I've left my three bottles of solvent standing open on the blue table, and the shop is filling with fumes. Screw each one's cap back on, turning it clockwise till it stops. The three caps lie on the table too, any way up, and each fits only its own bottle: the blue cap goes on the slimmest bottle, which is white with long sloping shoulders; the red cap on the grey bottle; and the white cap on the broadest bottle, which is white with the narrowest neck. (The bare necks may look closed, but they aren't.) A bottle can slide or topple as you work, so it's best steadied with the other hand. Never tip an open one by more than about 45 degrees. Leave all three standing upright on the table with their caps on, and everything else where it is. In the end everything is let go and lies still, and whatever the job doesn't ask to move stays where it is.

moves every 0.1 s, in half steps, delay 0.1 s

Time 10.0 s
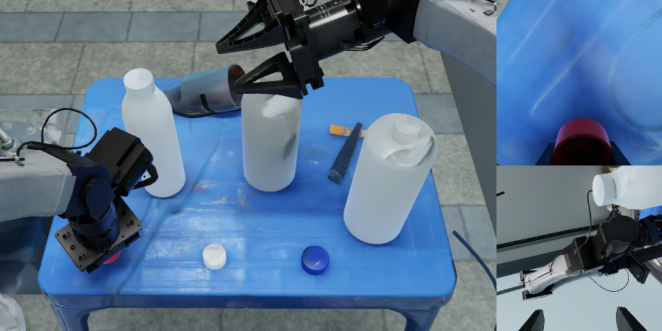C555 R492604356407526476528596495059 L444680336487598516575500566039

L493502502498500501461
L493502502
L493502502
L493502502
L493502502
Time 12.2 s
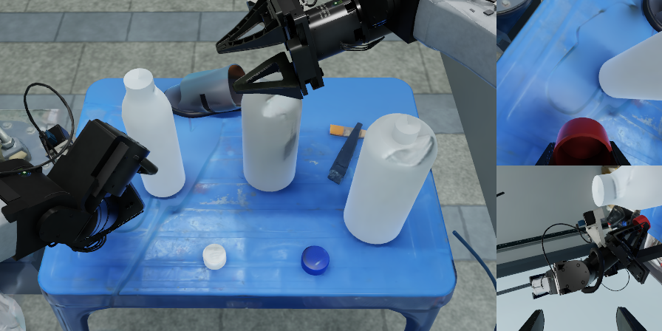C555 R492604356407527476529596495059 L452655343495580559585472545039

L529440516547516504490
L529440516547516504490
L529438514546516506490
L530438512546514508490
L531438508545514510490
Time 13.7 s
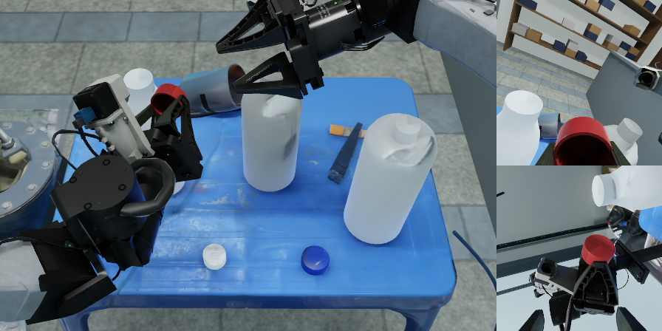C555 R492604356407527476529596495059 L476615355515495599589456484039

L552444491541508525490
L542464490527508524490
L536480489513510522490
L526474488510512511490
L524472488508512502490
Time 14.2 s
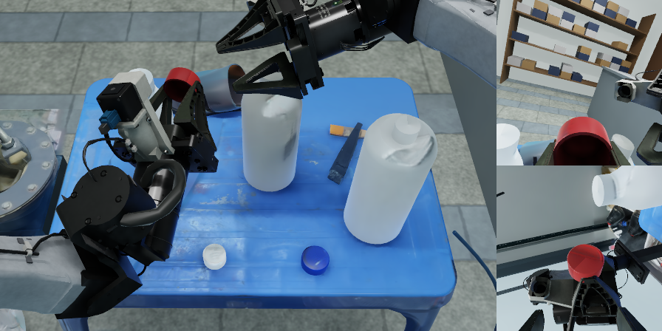C555 R492604356407527476529596495059 L480610356516480597593470479039

L524474488506512500490
L522474487507512498490
L517474490507510496490
L512476493505506495490
L505478495503504495490
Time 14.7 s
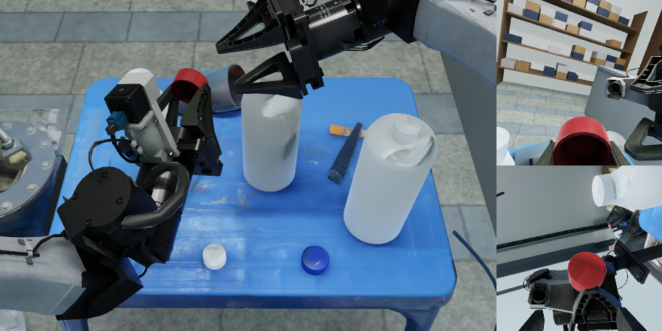C555 R492604356407527476529596495059 L483609355520479596593473474039

L501486498
L498494499
hold
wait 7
R481502501
R466506504502502501500
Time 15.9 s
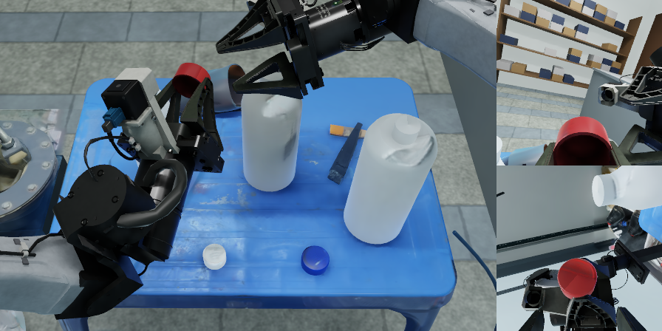C555 R492604356406526477528596496059 L483606354521477595592471472039

R467510500
R469520492491504496500
R473526493487504495500
R476532490486504492500
R480532489486502492500
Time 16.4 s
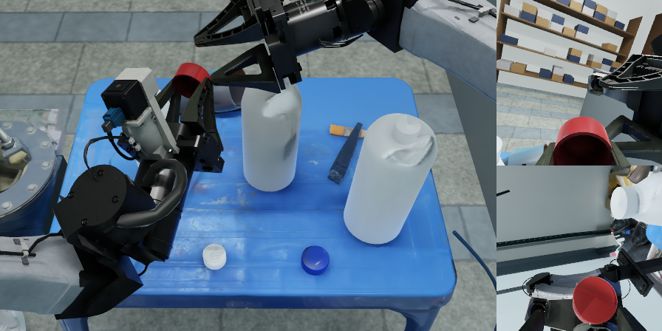C555 R485602357405524478525597501059 L483606354521477595592471472039

R482532491487502493500
R482530491489502493500
R478532488489500493500
R479530486489500493500 L504500499
R481528485489498495495 L507498498
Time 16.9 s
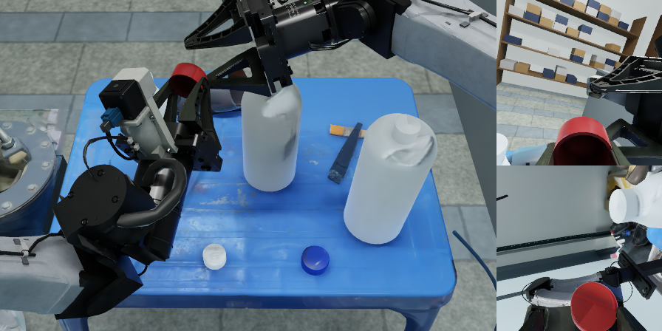C555 R483603357405525480526597499059 L482607355519478596592470475039

R486526484491498496495 L509498498
R491522485491498496495 L504500499
R493520486491498496495 L504502499
R495518486492496498495
R495516486492496498495 L502504499
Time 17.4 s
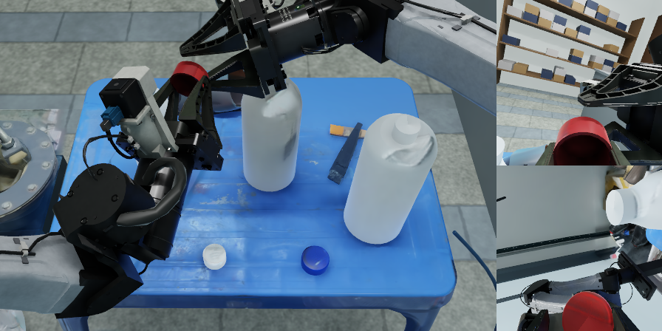C555 R481605357406526480527596498050 L483606354520477595592471473039

R497514489494496498495
R500510494494498498495 L496504501
R501508498496500499495 L496506501
R502506501496500499495 L494504500
R502502501498500499495 L496504501
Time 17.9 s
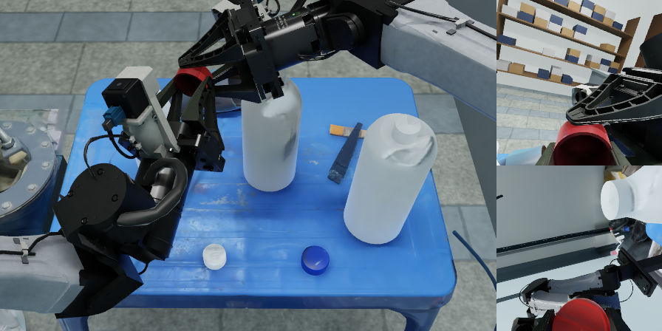C555 R481606355406526478528596496041 L484606354522477595591471471039

R502502501500500500495 L494504500
R502502501500500500495 L494504500
R502502501500500500495 L496504501
R500502500500500500508 L496504501
L496504501
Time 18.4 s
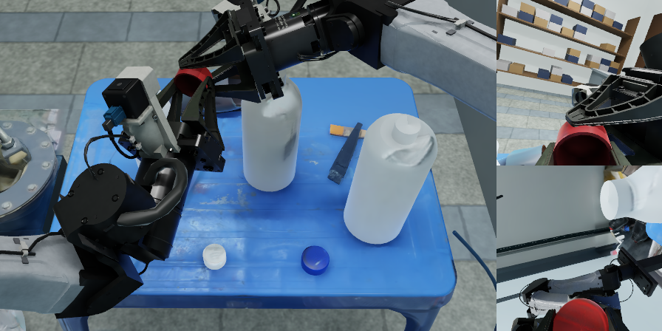C555 R481606355406526478528596496039 L484606354522477595591471471039

L496504501
L496504501
L496504501
L498504501
L498502501
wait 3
L498502499500498500518
L498502499500498500518
L498502501500498500516
hold
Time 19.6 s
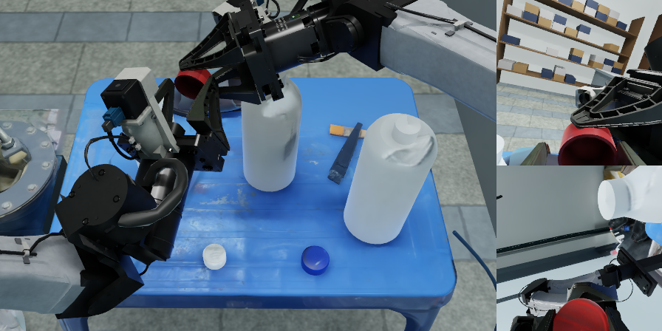C555 R481607355406527478528596495039 L483606355520477595592470474055

R500496500 L505498497
R500496500 L505498497
R515492504 L500506469
R529488508 L492514442
R525486507 L493510449
R528478513523496506500 L490502475501500502500
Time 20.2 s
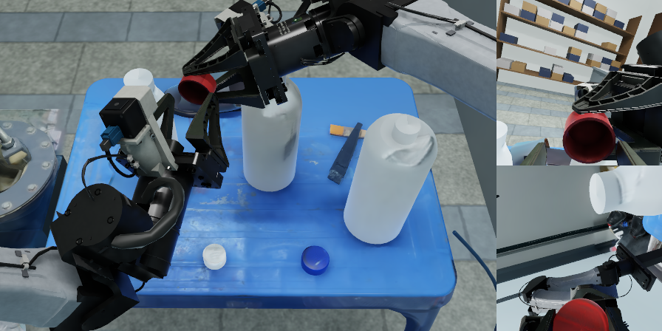C555 R482608354407527476530595493039 L483609351522477595591471472056

R531474514540490506500 L494500492
R534470521555486510500 L504510499503502505500
R531470531567484513500 L511520505502504509500
R531480533569482514500 L519538513498506516536
R531486533569482512500 L525540515498508516536
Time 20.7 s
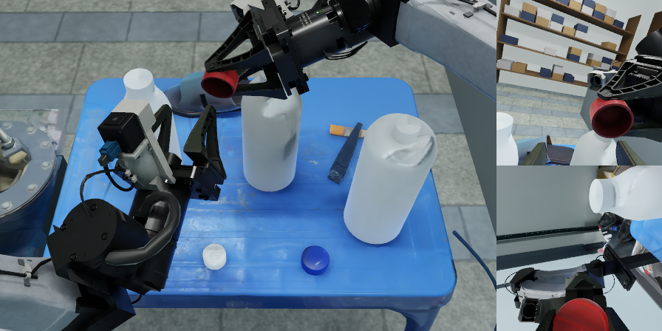C555 R489608356408532476530595511039 L483612348523478595592473472066

R532486535569482512500 L526540519498510516516
R534484536571482512500 L528542520498510516500
R534486536571482512500 L528540520498512514500
R534488536570482510500 L530540520499512512500
R534492536570480510500 L530538520499512512500
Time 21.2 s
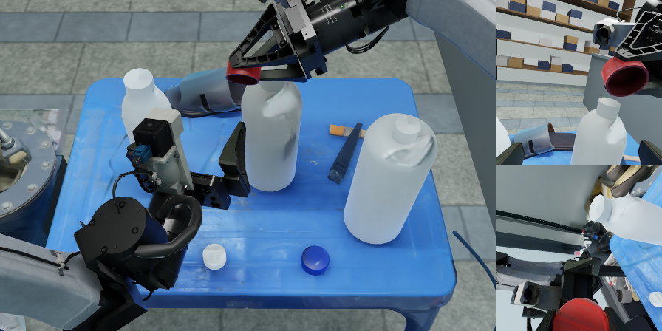C555 R495608361410536477523587544039 L487622352528484595594483469091

R536494538570480510500 L530536520497512512500
R536496538570480508500 L530530520497512510500
R536498538568480507500 L532526521498512506500
R536498536568480507500 L536524522501512504500
R536500536569480506500 L537518524501512502500
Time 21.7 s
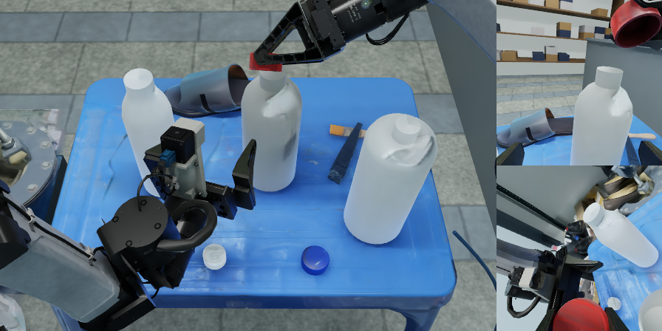C555 R502609366411540478512568572039 L491633355534491594593491465091

R537504534567480505500 L537518524501512504500
R537506532567478505500 L535516524501512504500
R537510532563476504500 L535518524501512504500
R535514532563476504500 L535520526501512504500
R531516531561476504500 L535520524501512504500
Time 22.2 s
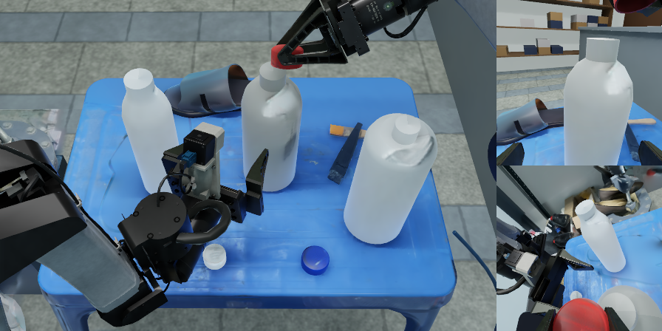C555 R508611371412544480500540592039 L495641359540496592592496460091

R528514526555476502500 L532516521501512502500
R523510523547480502500 L528510520501510502500
R520510520541482500500 L526504519502510501500
R517508515533486500500 L525500517502508501500
R515506514529488501500 L523500516502508501500
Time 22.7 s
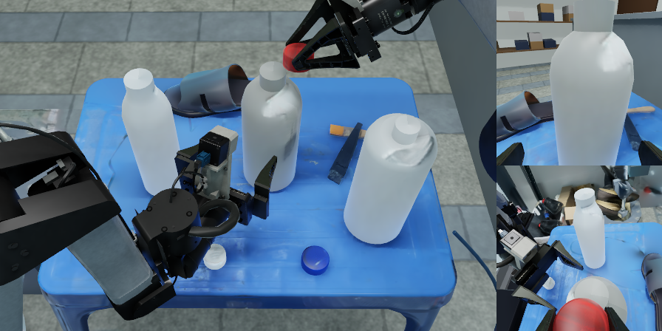C555 R512615374414547481486515598039 L498647361544500590590498456091

R515506514525490500500 L521502514502506501500
R515506514521490499500 L519504515502506501500
R515508514521490499500 L519504515
R513504514516494500500 L517496515
R512500511513498499500 L515488512
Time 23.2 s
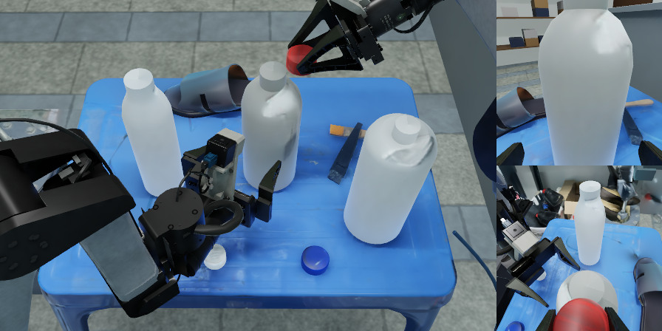C555 R513617375415549479478503598039 L500651362547503588588500453091

R510498509509500498500 L512484511
R511498507 L512484511
R511498507 L512484511
R509498506 L512484511
R509498506 L508488508
